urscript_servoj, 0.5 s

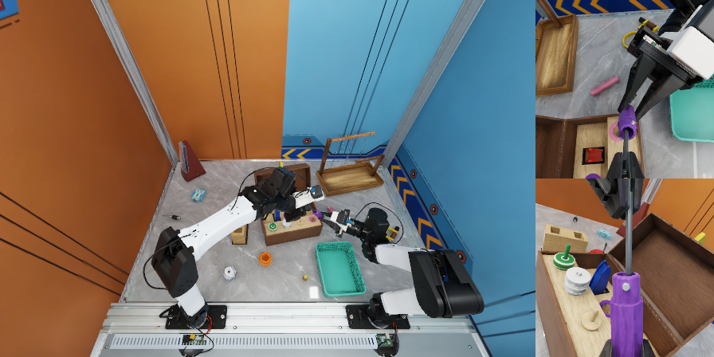R joints 4 81 21 50 -57 -35, 301 -140 157, 47 88 -10, 81 -38 44, 19. L joints -46 96 86 -32 22 32, 288 -76 235, 21 -75 -62, -98 -13 -17, 5. Camera -127 59 879, 65 1 -76, 0 -100 -1
servoj([0.0734, 1.4134, 0.3623, 0.8773, -0.9992, -0.6168]) # right
rq_move(202) # right
servoj([-0.7996, 1.6792, 1.5024, -0.5556, 0.3910, 0.5565]) # left
rq_move(241) # left

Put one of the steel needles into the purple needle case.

rq_move(255) # right
servoj([-0.8096, 1.7108, 1.4892, -0.5127, 0.3901, 0.5554]) # left
rq_move(255) # left
